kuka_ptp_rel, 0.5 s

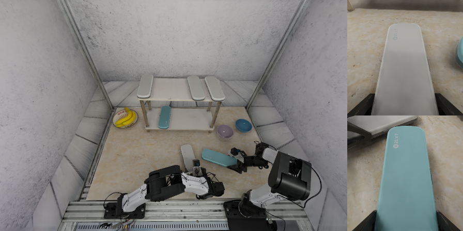R joints -26 90 39 -44 -47 -97, 242 -283 60, 28 68 -67, 93 -37 2, 75. L joints -81 131 83 -47 -60 -93, 207 -54 37, 85 18 -50, 18 -98 -4, 75. Camera -126 64 900, 66 -1 -75, 0 -100 1

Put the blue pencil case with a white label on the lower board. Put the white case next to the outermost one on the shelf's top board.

R: PTP_REL {A1 0.23, A2 -0.43, A3 0.93, A4 -1.00, A5 0.17, A6 0.36}
R: GRIP(33.4)
L: PTP_REL {A1 0.06, A2 -0.55, A3 0.81, A4 -0.69, A5 -0.16, A6 0.07}
L: GRIP(33.9)
